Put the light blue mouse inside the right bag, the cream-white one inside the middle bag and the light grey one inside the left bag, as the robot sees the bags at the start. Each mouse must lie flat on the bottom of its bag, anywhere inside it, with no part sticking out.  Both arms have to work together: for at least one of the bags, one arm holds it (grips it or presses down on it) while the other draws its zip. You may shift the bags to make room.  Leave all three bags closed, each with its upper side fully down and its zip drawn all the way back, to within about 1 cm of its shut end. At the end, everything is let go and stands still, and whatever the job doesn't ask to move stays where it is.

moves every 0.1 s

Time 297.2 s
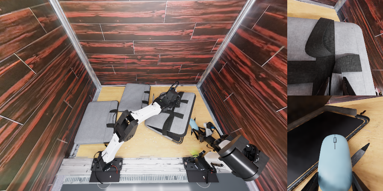C551 R604687319458540582591522536055 L572655358571555545571443459020

R493492537508499504500 L500502500
R498492543508502501500 L500502500
R498493539507502499500 L500502500
R503492543507505497500 L500502500
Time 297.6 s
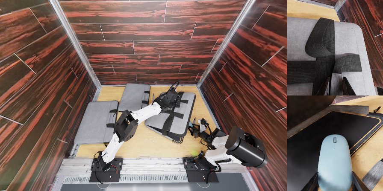C551 R598690327452537579587529539055 L572655358571555545571443459020

R505488549509506495500 L500502500
R500490553509505495500 L500502500
R501487556510505495500 L500502500
R507484545510506494500 L500502500
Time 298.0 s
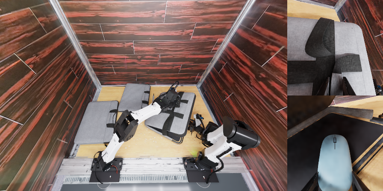C551 R594692339452537579587527540055 L572655358571555545571443459020

R506487539508507496500 L500502500
R503490534507506497500 L500502500
R501492532506504497500 L500502500
R501492530507504497500
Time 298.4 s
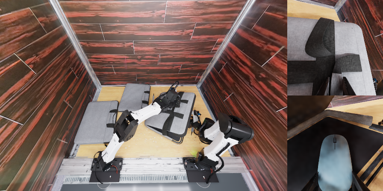C551 R593692347454537581589526538055 L572655358571555545571443459020

R502493526506504498500
R501494524506503498500
R502494518505503498500
R502496516504503499500
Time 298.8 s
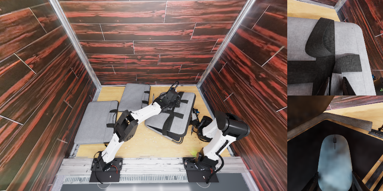C551 R592692351456536582589524538055 L572655358570555545571443459020

R501496515504502499500
R500497516503502499500
R499498516503502499500
R499499515502502499500
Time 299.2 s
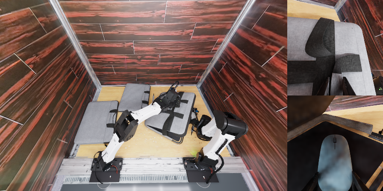C551 R592692354456535583590523538055 L572655358570555545571443459020

R500499513
R500500510
R501500507
R501500506
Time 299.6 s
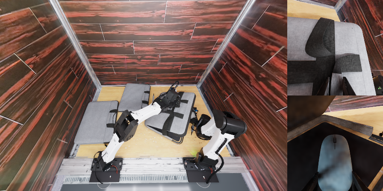C551 R592692356456534583590522538055 L572655358570555545571443459020

R501500506
R501500506
R501500505
R501500503
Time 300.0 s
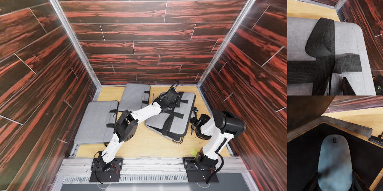C551 R592692357457534584590521537055 L572655358570555545571443459020

hold
hold
hold
hold
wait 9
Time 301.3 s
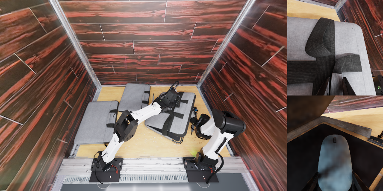C551 R592692357458534584590521537054 L572655358570555545571443459020

R500498500500500500522
R500497500500500500522
R503492491500500500513
R506488481
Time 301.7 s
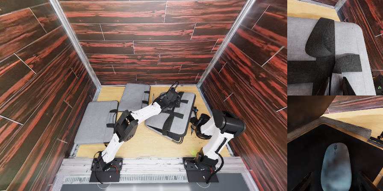C551 R592691356458534584591522536075 L572655358570555545571443459020

R509484471
R510480467
R508479471503497499500
R504482473504495498500
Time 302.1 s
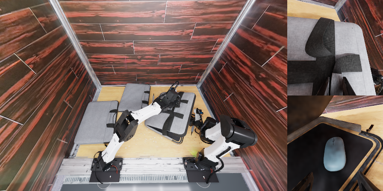C551 R597687348461535585592524532075 L572655358570555545571443459020

R502484474503494498500
R501486473503494498500
R498488480503494498500
R497490481503494499500
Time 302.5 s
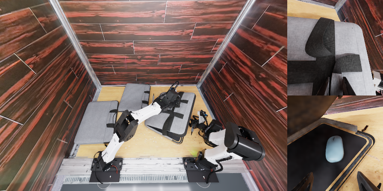C551 R600684342460535585591524533075 L572655358570555545571443459020

R497492482502495499500
R499490482503496499500
R497490486504495498500
R496493488504495498500
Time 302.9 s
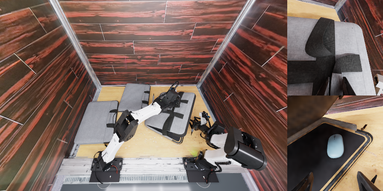C551 R601682338460535585591524533075 L572655358570555545571443459020

R495496488503495498500
R497496487504496498500
R498495488504496498500
R498495488505496498500
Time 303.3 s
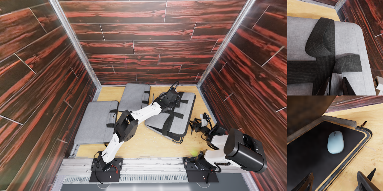C551 R602683335460536584591526532075 L572655358570555545571443459020

R496494490505495497500
R495494493505495497500
R495492495505495497500
R495492497505496498500
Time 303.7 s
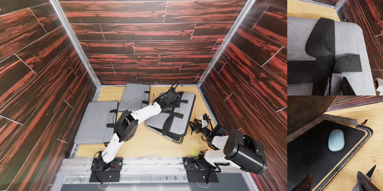C551 R602684333459536584591526533075 L572655358570555545571443459020

R496492497505496498500
R496491498505497497500
R497493498505497498500
R498496499503498499500
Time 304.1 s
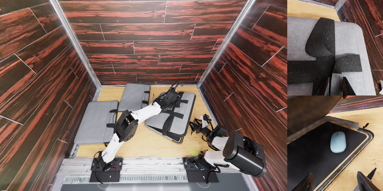C551 R601682333458534584590523536075 L572655358570555545571443459020

hold
hold
hold
hold
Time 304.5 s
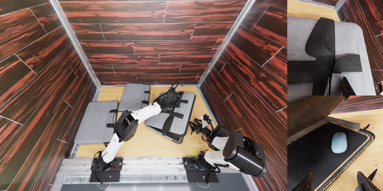C551 R601682333457533584590522538075 L572655358570555545571443459020

hold
hold
hold
hold
R507499506495496494500 L501502499501500501490
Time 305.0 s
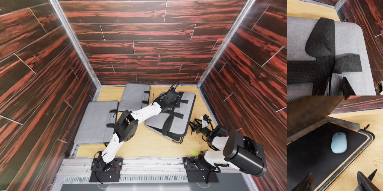C551 R601682333456533584590522538075 L572655358570555545571443459020

R514498512491491489500 L502504498501500502490
R521496517488487484500 L503507498502500503490
R521500515485486483500 L504509498502500504490
R515510506480485484500 L505512497504499506490
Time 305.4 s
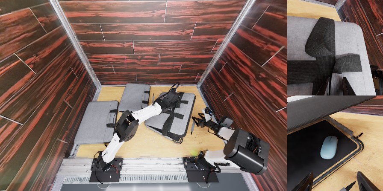C551 R609676341455542579588509546075 L573656358570556545571444458020

R512516501477485485500 L506514497504499507490
R512513501477484484500 L506514497505499508490
R512510502478483483500 L506514498505499509490
R511508502478483483500 L506514498506499509490
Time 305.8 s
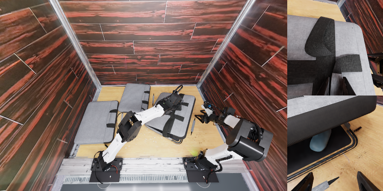C551 R617678348454563562581501559075 L575662356566559547575451456020

R512507501478483483500 L506515498506499510490
R511506501478483483500 L505516498506499510490
R511506501478483483500 L504516498506499510490
R508506502477483483500 L504516498506499510490
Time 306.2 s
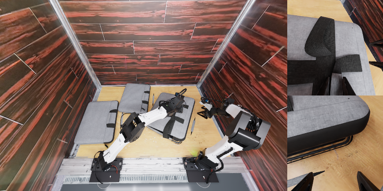C551 R623678354459579545570495571075 L578667355560562550579461453020

R507506502477484482500 L503516498507499510490
R504506505482482483495 L503516498507499510490
R502506508486480484495 L503516499507499510490
R499507513490478485490 L502515500507498510490
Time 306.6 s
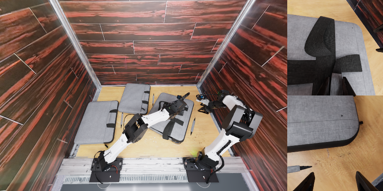C551 R625679362468590530555492583069 L579674354554565553582471451020

R496507518493476486490 L502515500507498510490
R491507521495475486490 L501513500506498509490
R488507523496475486490 L501512501506498508490
R487506524497475486490 L500510501506498507490
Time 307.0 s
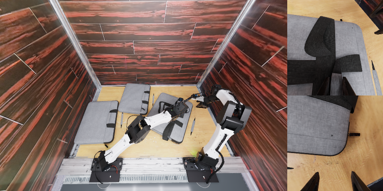C551 R623680373475594524531485594054 L580679353549567556584480450020

R488506525497476486490 L500510501506499507490
R493505513496483490490 L499505502505499505490
R494506510495484490490 L499503502504498504490
R494506507495485491490 L499504502504498504490
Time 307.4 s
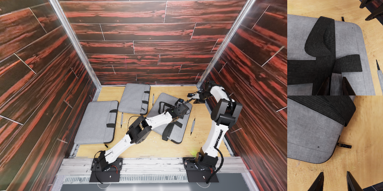C551 R620682381480596522511480597038 L580681353547567558585484449020

R494505511496485491490 L499505502504498504490
R493505505495489493494 L499506502503498504490
R493508500494491494491 L499507502503498504490
R495509498494493495493 L499509502503499504490
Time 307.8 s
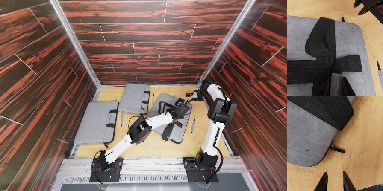C551 R619682386484596521500478598028 L581681353546567559585486449020

R497510498495493495500 L498510501503499504490
R497510499495494496500 L498510501503499504490
R496509499496494496500 L498511501503499504490
R496508501496494496500 L498512501503499504490
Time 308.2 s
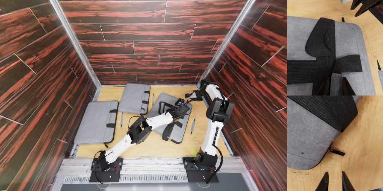C551 R618685388485597520493479598024 L581681353546566559585486449020

R496508501496494496500 L498512501503499505490
R496507501496495496500 L498513501503499505490
R497506496496497497500 L498513501502499504490
R497504494495498497500 L498513501502499504490
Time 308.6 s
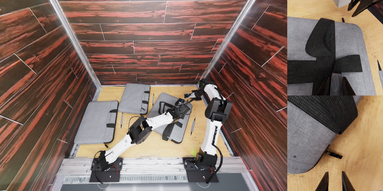C551 R618687390487597520489479597024 L581681353545566560585487449020

R498503493495499498500 L498513501502499504490
R498503493495499498500 L498513501502499504490
R498503493496499498500 L498513501501499504490
R498503493496499498500 L497513500500499504490
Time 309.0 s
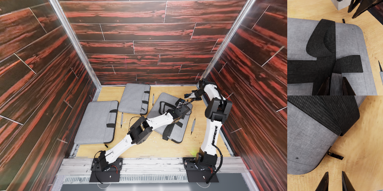C551 R618687389487597519489479597024 L582681354545565562586489450019

R498503494496499499500 L496512499499499504490
R498502495496500499500 L495511498498500504490
R499501497 L495511498498500503490
R500501498 L495511498498500503490
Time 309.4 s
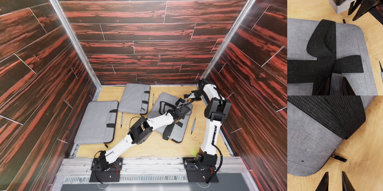C551 R617687388489598516488483598024 L582681354545564562586489450019

L495511498498500503490
L495510498498500503490
L495510498498500503490
L495510498498500503490
L495510498498500503490
L496509497498500503490
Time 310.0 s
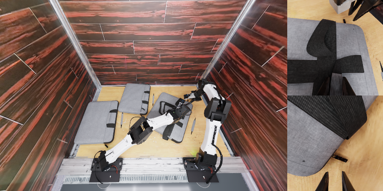C551 R617687388489598515488483598024 L582682354544564563586489450019

L496508497498500503490
L497506498
L497506498
L497506498
L497506498
L497506498
L498506498
L498505498
L497505498
L497505498
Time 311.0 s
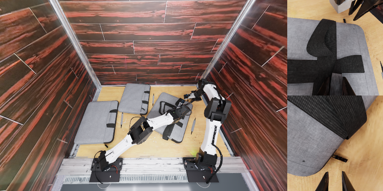C551 R617687388489598515488483598024 L582682354544564563586489450019

L498505498
L498505498
L498505498
L498505498
L498505498
L498505498
L498505498
R499503506501500501506 L497505499
R499506512501501501506 L498505499
R498509517501501501511 L498505498
R497510518500501501508 L498505498
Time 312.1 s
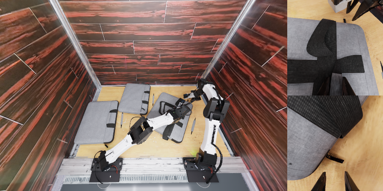C551 R618689391489598517489482598033 L582682354544564563586490450019

R495508512 L498505498
R494507506 L498505498
R495506502 L498505498
R496506502 L498505498
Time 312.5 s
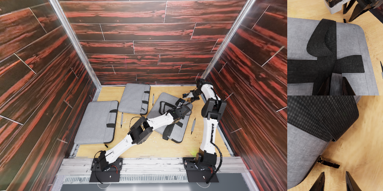C551 R617692394489598516490483598037 L582682354544564563586490450019

R497508502 L498505498
R497510502 L498505498
R497510503 L498505499
R497510502 L498505499
